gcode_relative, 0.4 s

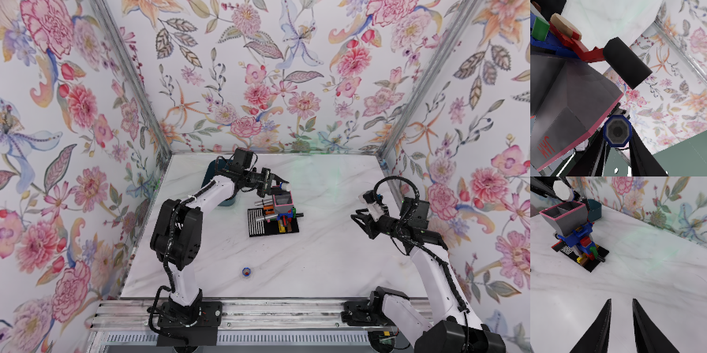R 270 -257 187, 64 51 -57, 63 -78 0, 27. L 368 -5 224, 3 -94 -33, 73 -21 66, 29. Camera -124 71 882, 63 -1 -77, 0 -100 1

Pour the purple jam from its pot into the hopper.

T1 G91 G1 X0.0 Y0.0 Z0.0 A0.0 B0.0 C0.0 S27.2
T2 G91 G1 X0.0 Y0.0 Z-0.8 A-0.2 B0.2 C0.1 S0.0
